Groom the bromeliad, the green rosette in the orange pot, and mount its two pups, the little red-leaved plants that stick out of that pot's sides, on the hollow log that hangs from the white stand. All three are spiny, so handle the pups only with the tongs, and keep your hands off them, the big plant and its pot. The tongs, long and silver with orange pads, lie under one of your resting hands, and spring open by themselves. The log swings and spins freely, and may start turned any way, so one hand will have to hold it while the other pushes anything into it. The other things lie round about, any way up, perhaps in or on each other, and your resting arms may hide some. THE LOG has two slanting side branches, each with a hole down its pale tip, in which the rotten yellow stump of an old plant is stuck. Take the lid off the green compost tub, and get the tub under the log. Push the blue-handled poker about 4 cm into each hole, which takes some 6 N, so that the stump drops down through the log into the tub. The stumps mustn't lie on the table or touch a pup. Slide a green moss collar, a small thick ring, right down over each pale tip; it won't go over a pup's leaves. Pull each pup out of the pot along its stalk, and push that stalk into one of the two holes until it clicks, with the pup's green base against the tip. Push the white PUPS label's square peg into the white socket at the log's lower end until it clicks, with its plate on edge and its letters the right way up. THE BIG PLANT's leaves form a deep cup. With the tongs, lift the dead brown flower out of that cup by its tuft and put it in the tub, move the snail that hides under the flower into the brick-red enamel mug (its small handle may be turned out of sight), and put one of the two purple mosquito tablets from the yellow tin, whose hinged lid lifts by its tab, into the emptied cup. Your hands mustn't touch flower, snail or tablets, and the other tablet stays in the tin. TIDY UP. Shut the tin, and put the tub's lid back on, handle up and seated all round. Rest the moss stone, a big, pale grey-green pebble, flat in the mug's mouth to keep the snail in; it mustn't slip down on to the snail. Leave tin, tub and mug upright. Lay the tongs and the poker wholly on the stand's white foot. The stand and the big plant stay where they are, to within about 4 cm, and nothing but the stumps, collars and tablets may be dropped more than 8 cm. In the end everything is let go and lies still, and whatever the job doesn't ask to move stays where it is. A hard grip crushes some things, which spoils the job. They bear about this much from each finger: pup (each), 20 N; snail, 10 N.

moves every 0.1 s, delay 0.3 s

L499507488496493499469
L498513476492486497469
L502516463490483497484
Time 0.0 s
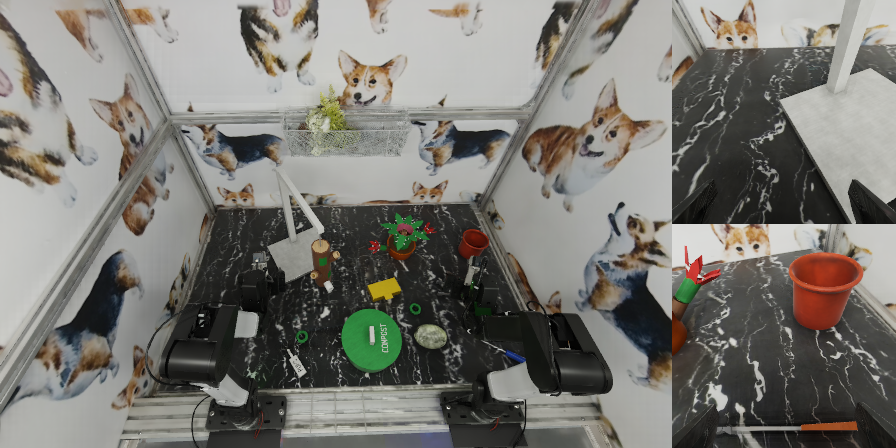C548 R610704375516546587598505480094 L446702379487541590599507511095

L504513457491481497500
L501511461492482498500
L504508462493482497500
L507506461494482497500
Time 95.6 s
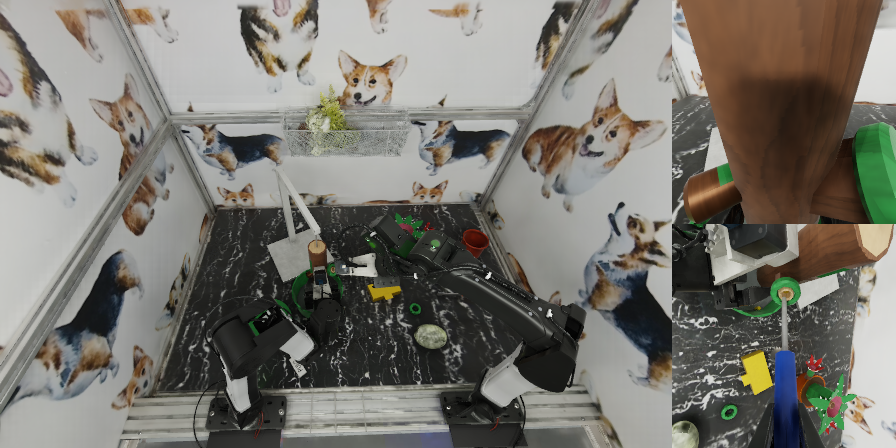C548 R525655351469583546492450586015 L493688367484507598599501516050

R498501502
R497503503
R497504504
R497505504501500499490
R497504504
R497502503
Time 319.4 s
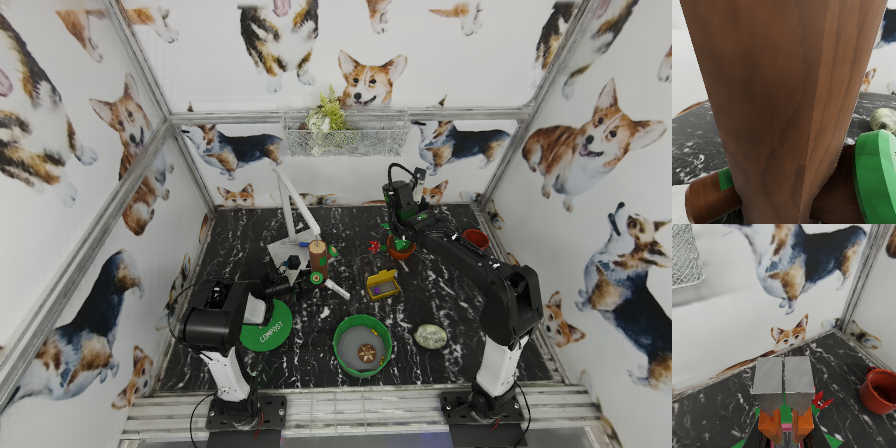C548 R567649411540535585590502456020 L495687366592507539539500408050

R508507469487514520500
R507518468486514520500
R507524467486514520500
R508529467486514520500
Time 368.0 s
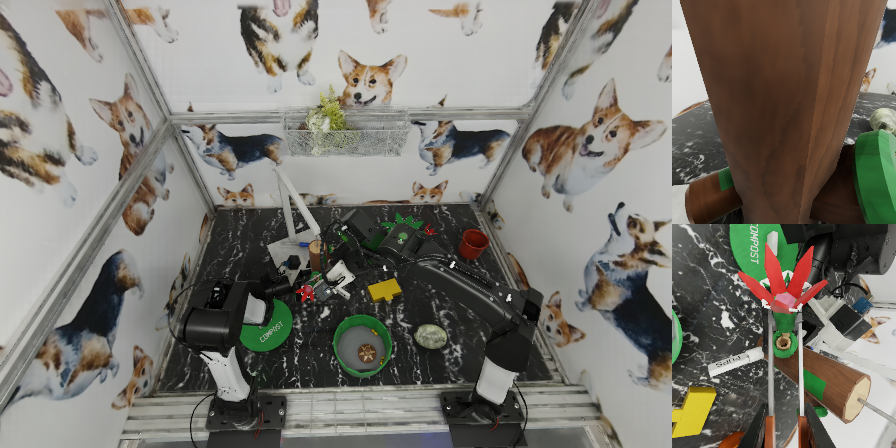C548 R503656348449582528439443555024 L496687366592507539539500408050

R502500499
hold
hold
hold
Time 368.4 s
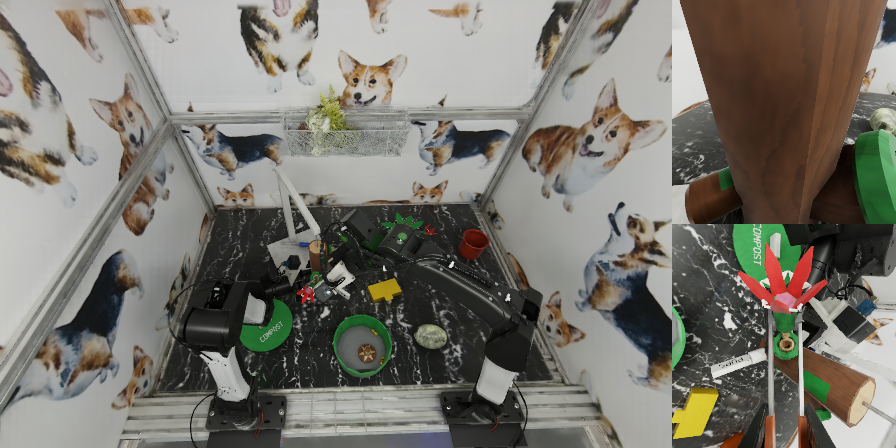C548 R503656348450582527439444556024 L496687366592507539539500408050

hold
R500498500
R500498500
R500498500
R502497502
R503495504
R502494506
R501493508501500502490
R499493508
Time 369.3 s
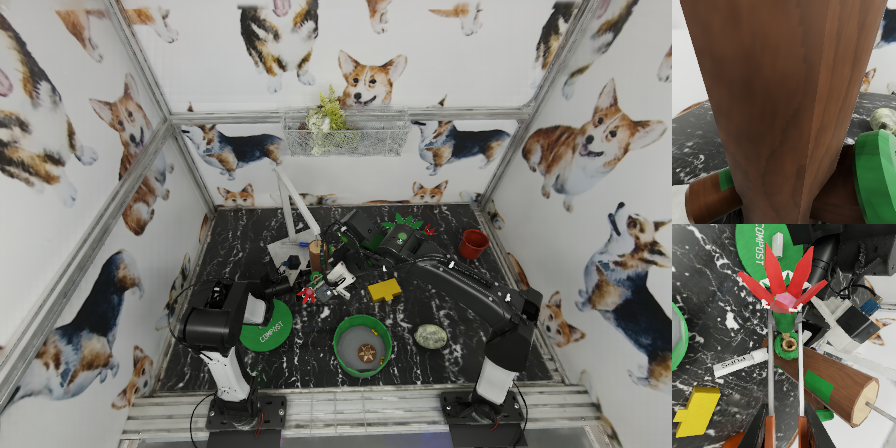C548 R503656347450583527438445556024 L496687366592507539539500408050

R499500507
R498502506500499500490
R497502505
R497502504
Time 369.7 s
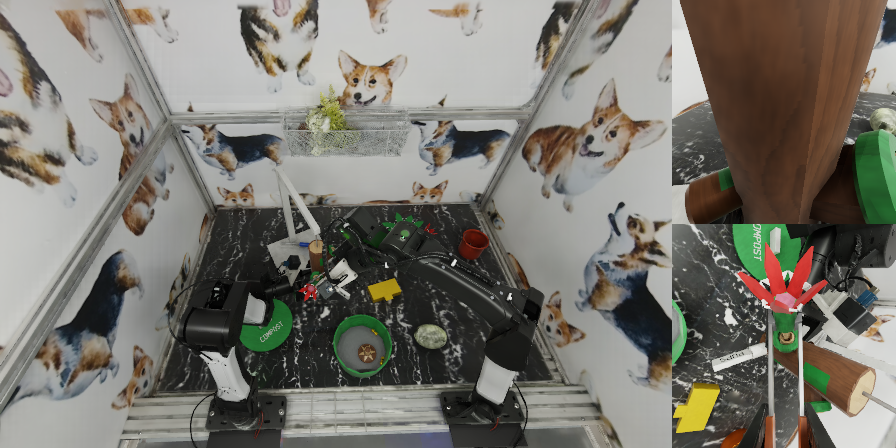C548 R505655349450582528439444556024 L496687366592507539539500408050

R497500503
R497498502
R498498502
R498498502
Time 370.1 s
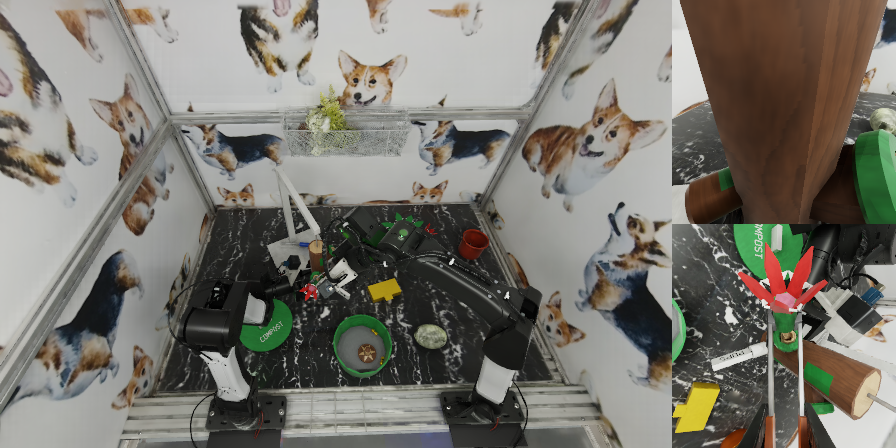C548 R505656350451583527438445556024 L496687366592507539539500408050

R498498502
R498499502
R498499501
hold
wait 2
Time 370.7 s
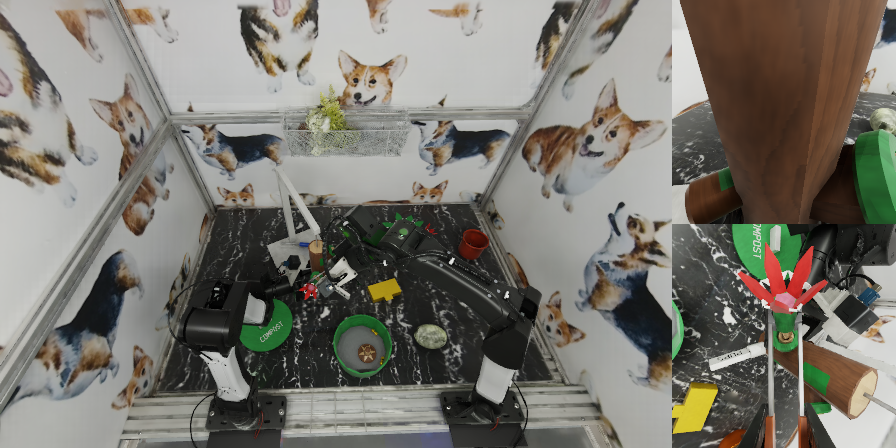C548 R504656350450583527438445556024 L496687366592507539539500408050

hold
R499501502501500501490
R499502503
R499504505
R500506506
R501509506
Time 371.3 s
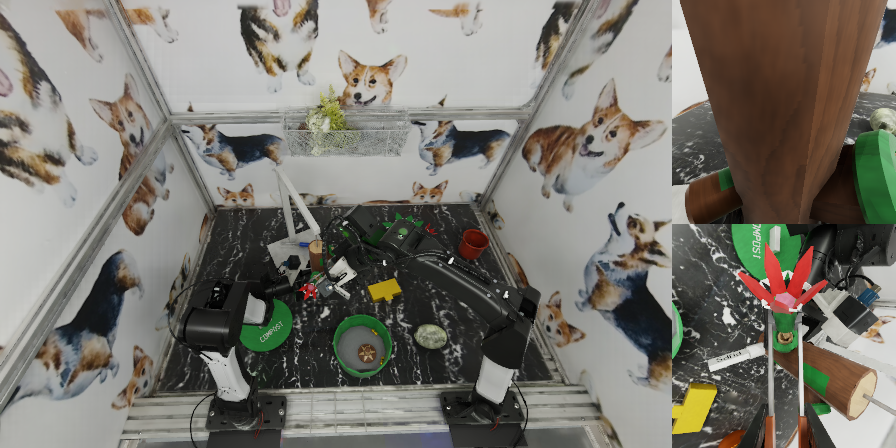C548 R504656350450582527438444556024 L496687366592507539539500408050

R501511507500499500490
R501514509
R502515512
R503516514
